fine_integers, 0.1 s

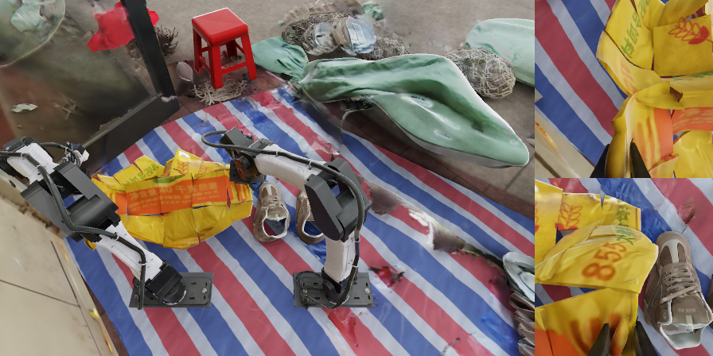R 330 40 255, 37 16 -91, 5 -99 -15, 19. L 270 499 277, 29 -11 -95, 6 -99 13, 13. Camera -182 -25 1020, 55 -1 -83, 0 -100 1
32983,3968,25523,-29259,-292,-5718,1858,26954,49930,27749,29821,1198,4432,1297

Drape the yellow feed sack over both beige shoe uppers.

37415,2594,31925,-28662,-276,-7650,0,30907,48784,34480,29646,1041,6322,0
